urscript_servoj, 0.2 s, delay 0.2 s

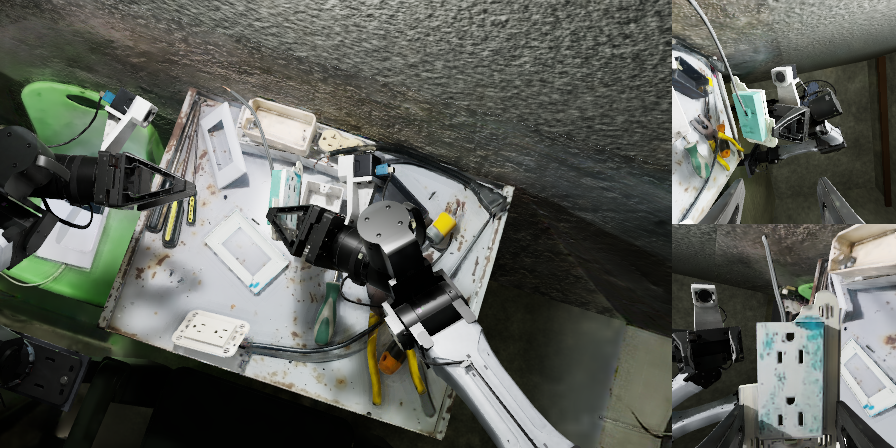R joints 49 106 78 0 -26 61, 296 55 204, 19 89 -42, 19 -45 -87, 62. L joints -10 76 32 43 66 -79, 284 190 245, 24 -97 -1, -18 -5 98, 54. Camera 108 -72 1121, 21 7 -97, 32 -95 0
servoj([0.8568, 1.8494, 1.3584, 0.0059, -0.4523, 1.0573]) # right
rq_move(89) # right
servoj([-0.1826, 1.3201, 0.5533, 0.7572, 1.1466, -1.3756]) # left
rq_move(109) # left

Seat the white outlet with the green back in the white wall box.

servoj([0.8979, 1.9571, 1.6533, -0.5262, -0.2044, 0.9024]) # right
rq_move(198) # right
servoj([-0.1741, 1.3200, 0.5475, 0.7511, 1.1532, -1.3876]) # left
rq_move(110) # left
